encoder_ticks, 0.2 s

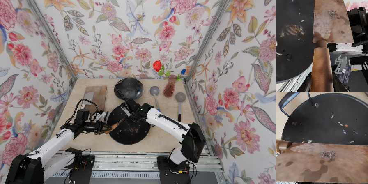R joints 51 87 72 -51 -2 7, 222 -20 155, 24 34 -91, 71 -70 -8, 30. L joints -13 58 25 -18 70 -34, 160 105 153, 0 -96 -27, -11 -27 96, 33. Camera -124 -72 875, 64 0 -77, 1 -100 1
2629,3040,2872,1472,2024,2126,30,1897,2705,2331,1843,2844,1656,33

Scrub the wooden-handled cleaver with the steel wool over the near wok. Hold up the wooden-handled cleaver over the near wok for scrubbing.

2540,3029,2860,1513,1997,2018,0,1937,2675,2353,1652,2879,1799,0
